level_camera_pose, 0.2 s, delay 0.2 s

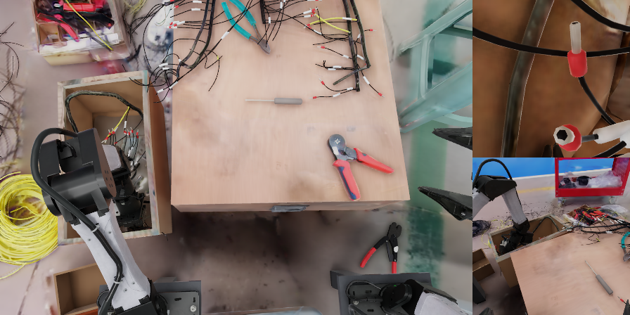R 333 457 107, -89 27 37, 39 1 92, 92. L -206 950 13, 16 76 -63, -6 65 76, 0. Camera 1096, 7 97 23, 100 -7 0
R583614277411527537539501592092 L449737253516576437494565576000

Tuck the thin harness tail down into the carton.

L449731261519576438497564577000
